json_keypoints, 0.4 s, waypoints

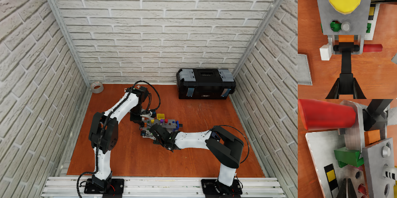R 297 34 38, 64 26 -72, 77 -18 61, 3. L 336 154 115, -1 6 -100, -100 0 1, 20. Camera -118 80 895, 62 0 -78, 0 -100 1
{"right": {"points": [220.6, 2.5, 124.8, 288.7, 36.0, 31.1, 306.1, 31.9, 45.0]}, "left": {"points": [337.6, 146.6, 234.5, 316.2, 153.5, 114.9, 356.0, 153.7, 114.4]}}

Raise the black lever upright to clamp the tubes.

{"right": {"points": [216.4, -1.8, 115.5, 279.9, 28.9, 17.8, 298.2, 25.4, 31.2]}, "left": {"points": [336.2, 118.5, 240.7, 317.3, 114.4, 120.9, 353.4, 113.9, 120.7]}}
